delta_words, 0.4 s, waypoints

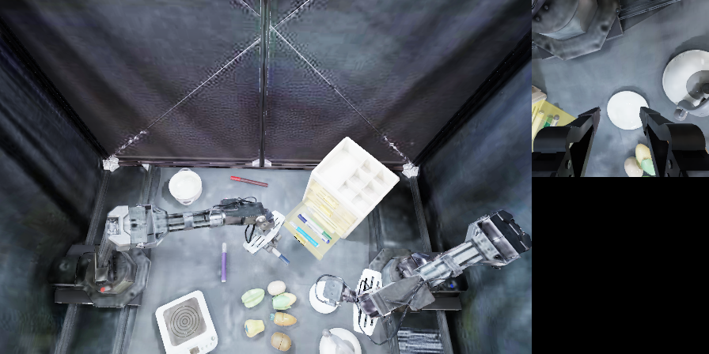R 289 941 84, 10 99 11, -28 13 -95, 41. L 47 1037 251, 19 96 -20, -65 -3 -76, 11. Camera 1134, 2 90 44, 100 -3 0

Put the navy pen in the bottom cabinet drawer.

R right 0 open 1 L right 111 up 12 away 62 tipaway 21 cw 4 tipright 20 close 11
